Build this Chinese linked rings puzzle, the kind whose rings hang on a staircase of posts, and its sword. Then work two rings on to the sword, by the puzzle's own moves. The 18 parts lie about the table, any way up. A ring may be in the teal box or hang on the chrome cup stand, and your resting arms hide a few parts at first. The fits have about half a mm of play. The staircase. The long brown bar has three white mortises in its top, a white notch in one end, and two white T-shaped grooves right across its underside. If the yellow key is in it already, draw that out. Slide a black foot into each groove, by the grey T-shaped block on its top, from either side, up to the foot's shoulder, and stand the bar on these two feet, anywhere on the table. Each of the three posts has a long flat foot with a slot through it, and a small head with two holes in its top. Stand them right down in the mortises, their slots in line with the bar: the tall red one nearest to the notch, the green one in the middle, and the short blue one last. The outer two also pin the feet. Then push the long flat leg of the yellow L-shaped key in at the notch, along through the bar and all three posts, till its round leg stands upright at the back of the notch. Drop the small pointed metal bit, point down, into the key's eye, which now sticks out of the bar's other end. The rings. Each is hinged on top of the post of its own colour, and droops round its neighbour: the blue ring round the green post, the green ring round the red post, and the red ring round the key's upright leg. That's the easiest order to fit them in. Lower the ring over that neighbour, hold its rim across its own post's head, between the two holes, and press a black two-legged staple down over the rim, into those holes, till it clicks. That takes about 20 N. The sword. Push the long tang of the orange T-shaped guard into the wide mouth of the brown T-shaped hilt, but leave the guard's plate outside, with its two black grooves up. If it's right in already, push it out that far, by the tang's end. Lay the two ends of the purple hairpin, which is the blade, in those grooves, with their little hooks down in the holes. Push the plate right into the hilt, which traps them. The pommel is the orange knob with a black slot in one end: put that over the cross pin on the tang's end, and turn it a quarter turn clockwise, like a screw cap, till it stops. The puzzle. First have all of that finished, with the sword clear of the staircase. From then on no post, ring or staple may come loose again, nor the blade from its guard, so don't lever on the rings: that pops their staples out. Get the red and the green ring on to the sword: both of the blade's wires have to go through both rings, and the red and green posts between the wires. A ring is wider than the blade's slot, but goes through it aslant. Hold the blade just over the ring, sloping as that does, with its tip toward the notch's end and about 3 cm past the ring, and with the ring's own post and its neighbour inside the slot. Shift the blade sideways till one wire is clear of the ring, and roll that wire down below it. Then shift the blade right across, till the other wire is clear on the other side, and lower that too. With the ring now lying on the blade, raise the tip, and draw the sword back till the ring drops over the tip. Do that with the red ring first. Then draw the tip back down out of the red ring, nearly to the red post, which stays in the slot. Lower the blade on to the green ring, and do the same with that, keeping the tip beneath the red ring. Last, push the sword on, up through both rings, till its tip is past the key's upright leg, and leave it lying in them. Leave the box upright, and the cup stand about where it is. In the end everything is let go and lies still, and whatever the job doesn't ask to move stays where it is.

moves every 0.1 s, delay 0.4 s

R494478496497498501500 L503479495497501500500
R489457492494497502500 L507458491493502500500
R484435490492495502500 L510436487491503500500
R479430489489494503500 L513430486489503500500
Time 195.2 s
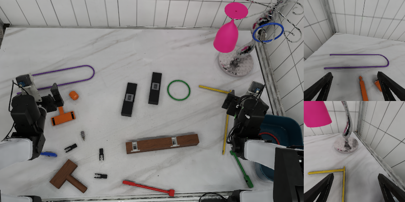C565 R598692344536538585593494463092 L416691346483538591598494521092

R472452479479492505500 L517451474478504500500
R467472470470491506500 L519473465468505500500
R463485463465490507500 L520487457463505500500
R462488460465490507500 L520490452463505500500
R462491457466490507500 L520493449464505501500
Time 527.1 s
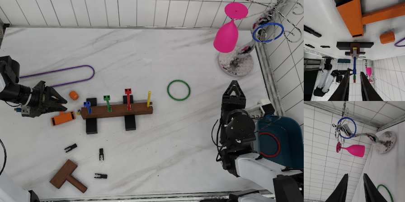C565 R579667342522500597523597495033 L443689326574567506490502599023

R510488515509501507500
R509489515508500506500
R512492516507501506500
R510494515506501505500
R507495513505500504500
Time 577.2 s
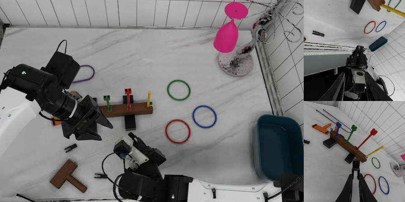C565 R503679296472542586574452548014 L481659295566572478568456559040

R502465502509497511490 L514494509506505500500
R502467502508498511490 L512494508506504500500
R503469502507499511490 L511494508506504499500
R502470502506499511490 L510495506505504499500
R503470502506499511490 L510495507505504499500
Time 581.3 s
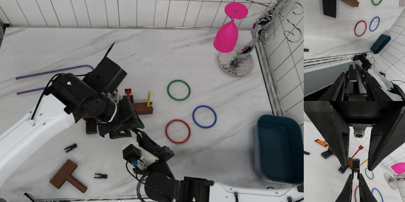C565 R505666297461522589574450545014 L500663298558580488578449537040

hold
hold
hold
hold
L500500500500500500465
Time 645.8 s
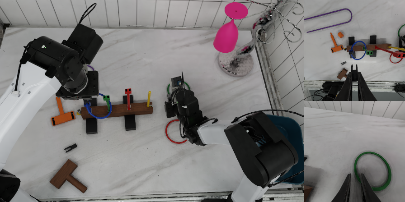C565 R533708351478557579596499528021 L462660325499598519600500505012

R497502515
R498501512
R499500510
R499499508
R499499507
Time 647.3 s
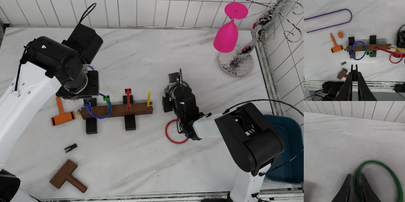C565 R531710357476553582596500528021 L462660325499598520600500505012

R500509500498501499500
R500506500
R500503500
R500502499
R500502499
R500502499
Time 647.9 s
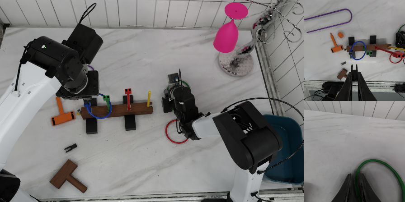C565 R531712357476554581596500528021 L462660325499598520600500505012

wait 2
R500501499499500500478
R500501499499500500478
R501502499499500500493
R501502498499500500494
R501503498499500500494
R500503498499500500494
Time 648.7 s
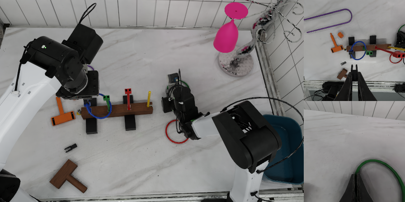C565 R531712358476553581596500528007 L462660325499598520600500505012

R500503498
R501502498
R501502498
R501502498
R500502498
R501502498
R501502498
R501502498
R500502498
R501502498
R501502498
R501502498
R500502498
R501502499
R501502499
R501502499
R500502499
R500502499
R501502499
R501502499
R501502499
R500502499
R500502499
R500502499
R501502499
R501486499
R501470498
R500455491500498500494
R499441488503496501494
R498435481506492503494
R497436476508490504494
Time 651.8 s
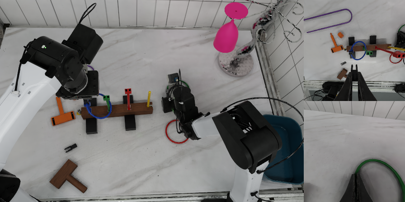C565 R531712357477555580596500528006 L462660325499598520600500505012

R497440463508485504494
R496441456508482504494
R492439450509479504494
R489437449509477504494
R482440449509474504494
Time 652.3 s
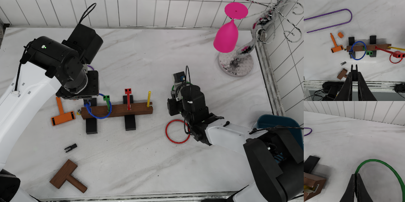C565 R534697347473558577594501533006 L462660325499598520600500505012

R478445448508472504494
R467451454507470504494
R458453461507469504494
R452453477508471504494
R449449490510474506494
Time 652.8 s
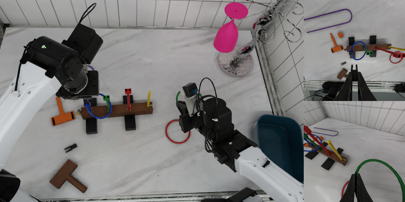C565 R534678327453552571584504554006 L462660325499598520600500505012

R452451498511477507494
R452455504511479507494
R451456508512480508494
R448455511513480509494
R459456510513484509494
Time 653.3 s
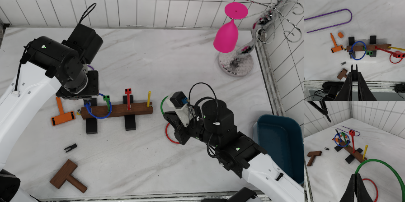C565 R521669314431553550562507578006 L462660325499598520600500505012

R459456512514485510494
R460457513515486511494
R458460515515486511494
R463462513514488510494
R468462512514489510494
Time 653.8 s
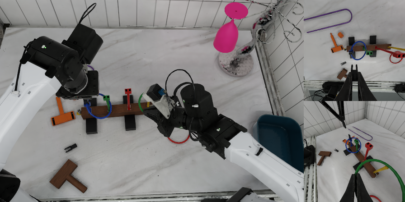C565 R507667316422553534546510588006 L462660325499598520600500505012

R469461509515489511494
R470462507515489511494
R471462505515489512494
R472460505514490512494
R474459507515491512494
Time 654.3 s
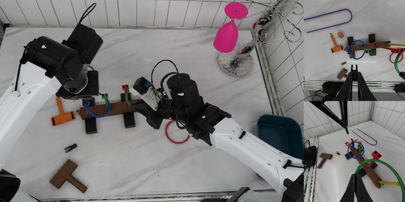C565 R498668320419552528538510592006 L462660325499598520600500505012

R475457510516492512494
R476456511516493512494
R478456510516493512494
R480456508516494512494
R482456507516494512494
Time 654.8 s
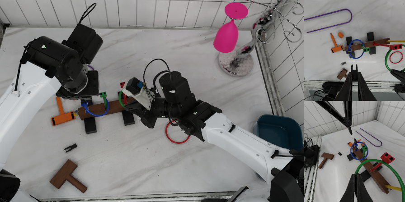C565 R494670320417552522532512594006 L462660325499598520600500505012

R482456507516494511494
R483457508516495511494
R484457508516495511494
R485458508515496511494
R487459508515496511494
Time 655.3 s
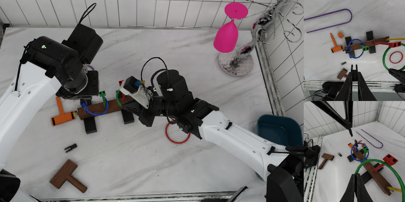C565 R492670321417551520530512595006 L462660325499598520600500505012

R491466509513498509494
R498483507507501505494
R503500501
R505507499497502499494
R506509498496502498494
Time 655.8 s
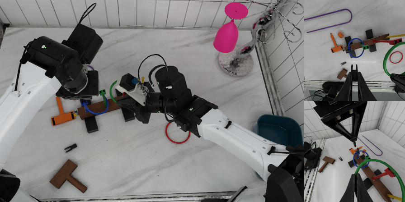C565 R487662322412543520524504597006 L462660325499598520600500505012

R505510498496502498494
R504509498496501498494
R503508499497501498494
R502506500497501498494
R501505499
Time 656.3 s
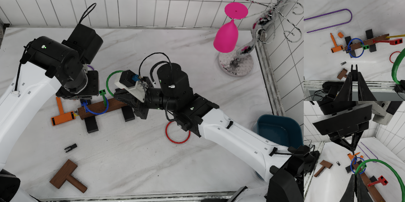C565 R486657323410537522524499597006 L462660325499598520600500505012

R501504500
R501502500
hold
hold
hold
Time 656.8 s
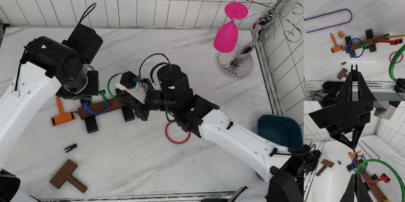C565 R487659322411539522524502597006 L462660325499598520600500505012

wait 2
R499489505501494500494 L499500502500493500490
R499481509501490500494 L497500503500488500490
R498478510502489500494 L497500504500487500490
R496490510501485499494 L496502504499484501490
R496508507499480497494 L494504505498480501490
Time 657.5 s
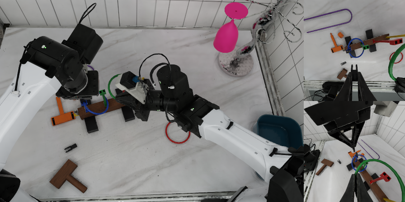C565 R487660322411540521524502597006 L462660325499598520600500506012

R496516505497483496494 L495505503498483501490
R498519502497486497494 L495504501498489501490
R498516496498488498494 L496503499498494501490
R496512498499489500494 L497503499498496501490
R496512501500490500494 L498503499498497501490
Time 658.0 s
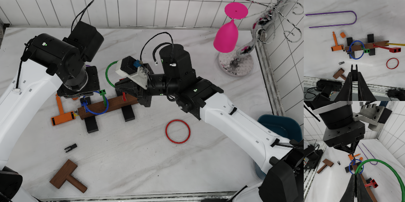C565 R487652328409539512513499599006 L461659327497598521598499521012

R497513503500491500494 L499503499498498501490
R497513503499491500494 L499503499
R497512503499491500494 L499502500
R497509502499493501494
R498506500499495501494
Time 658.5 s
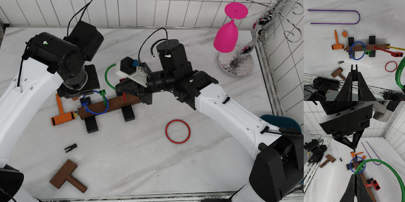C565 R487656329409542503503500600006 L460659327496598520596499528012

R498504499499496501494
R498504499499496501494
R498504499499496501494
R498504499498496501494
R498504500498497501494
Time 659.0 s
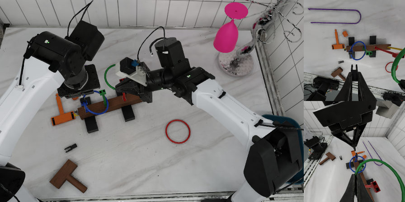C565 R487659330409542499498500600006 L460660327495598519596499528012

R499504501
hold
hold
hold
hold
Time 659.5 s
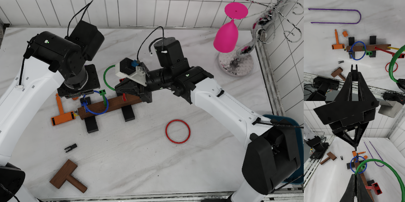C565 R487659330409542495495501600006 L460660327495598519596499529012

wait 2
R500503501500500501494
R501506501500500502494
R501511501500500503494
R500516500499500504494
R500519499498501505494
R499518500497501505494
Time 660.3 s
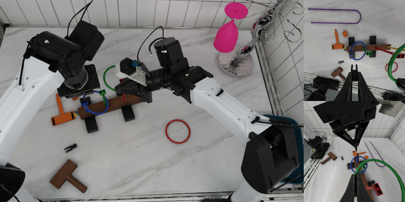C565 R486660330409541494494501600006 L460660327495598519596499529012

R499516500498501506494
R499513501498501506494
R499514500498500506494
R498513500498500507494
R498514500498500507494 L506502504
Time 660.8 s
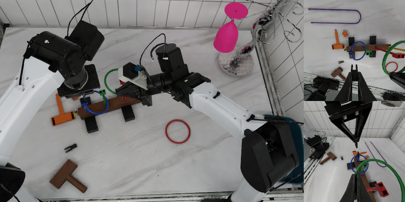C565 R487665330407537494494502600006 L460660327495598519596499529012

R498513499498501507494 L512503508500499499490
R497511499498501508494 L517505512500500498490
R496509499498501509494 L519506512499499497490
R497505499499501507494 L516504507
R496504499498500507494 L516504505500500497490
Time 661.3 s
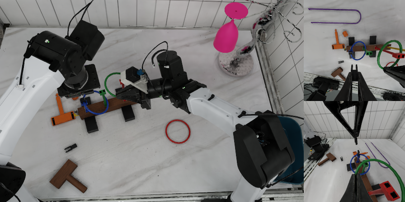C565 R486671330405530493494504600006 L460660328495598519596500529012

R496504498498500508494 L515505502499500497490
R497504497499500506494 L514504502500500497490
R497508496498501506494 L514505503500500496490
R497506496498501506494 L514505503500499496490
R497505496498501506494 L514505503500499496490
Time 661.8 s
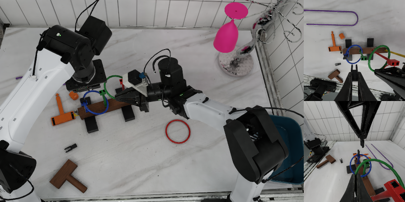C565 R485674330403522493494506600006 L464662333495598518596499529012

R498504497498501504494 L515507504500500497490
R499502497499501503494 L515507504500500496490
R499500497 L515506505501500496490
R500502497 L513503504501500496490
R500504496 L512502502501500497490
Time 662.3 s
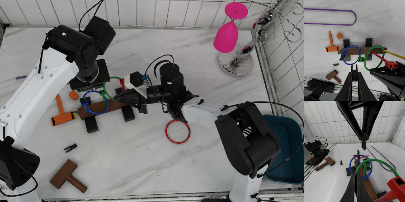C565 R484677330402516493494508599006 L466664334496598517595499530012

R500506496 L510501501500500497490
R500505497 L510500500
R499502499 L509500500
L508501499
L507501499
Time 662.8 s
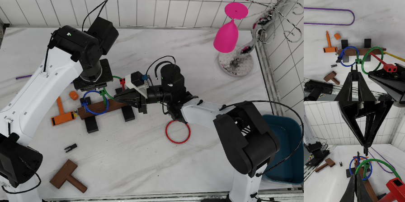C565 R484676330401513493494508599006 L468666335497598517595498530012

L505501500
L502501500
hold
hold
hold
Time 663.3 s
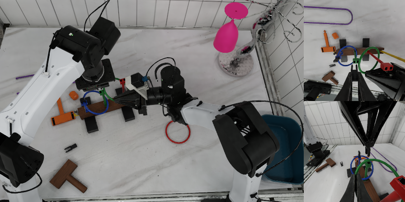C565 R484677329401513493494509599006 L470666335499598517595496530012

hold
R499502499
R498503498
R498503498500499499494 L500503499
R498503498 L501505500499501501490
R498502499 L502506500
R497503499499499499494 L502507500498501501490
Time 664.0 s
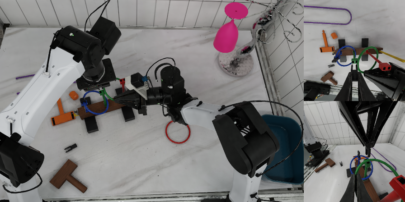C565 R484677330401513494495509599006 L470666336499598518595495530012

R497504499 L502508500
R497504499 L501508500
R498502500 L501507500498500502490
L500507500
L500506500
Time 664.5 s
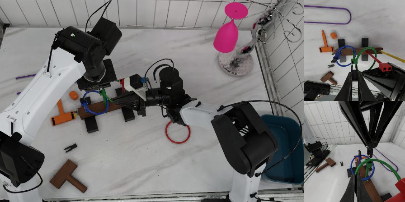C565 R483678329401514493494510599006 L471667336499599517595496530012

L499504500
L499502499
L499502499
L499502499
L499502499
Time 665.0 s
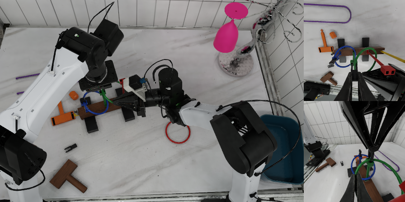C565 R483678328401514492494510599006 L471669336499599516595497530012

L499502500
L499502500
L499502500
L498501500
L499500499
L499500499
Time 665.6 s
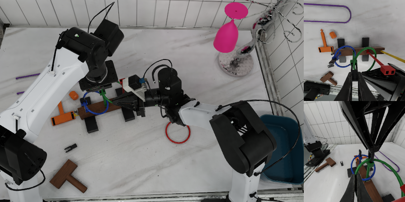C565 R483679329401514492494510599006 L471669336498599516595497530012

hold
hold
hold
L499501500
L499503500499500500490
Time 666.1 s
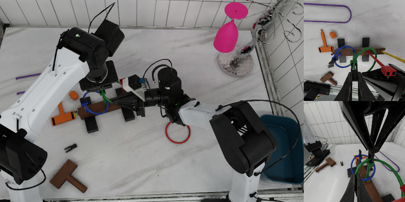C565 R483679329401514492494510599006 L471669336498599515595498530012

L500503500
L500504500499500500490
L500505500498500501490
L500506500
L500506500
L500504500498500501490
L500503500
L500502500
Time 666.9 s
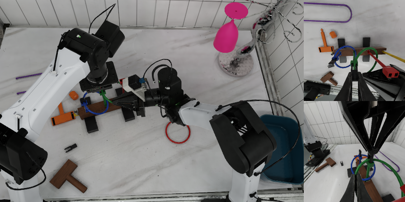C565 R483679329401514492494510599006 L471670336497599514595498530012

hold
hold
hold
L500498500500501499490
L500496500
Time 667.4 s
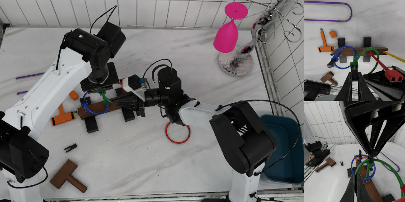C565 R483679329401514492494510599006 L471672336496599513595500530012

L500494500502500499490
L500492500
L500490500503501498490
L500488500503501498490
L500488500503501498490
L500488500503500498490
L500488500503500498490
L500488500503501498490
L500488500503501498490
L500488500503501498490
L500489500503501498490
L500490500503500498490
L500491500503500498490
L500492500502500498490
L500495500
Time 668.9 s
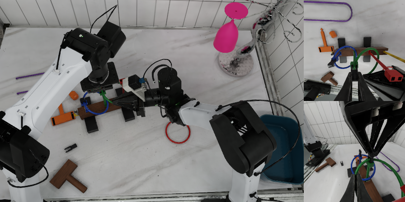C565 R483679329401515492494510599006 L471671336496599513595500530012

hold
L501503500
L501504500
L501503500
L500503500
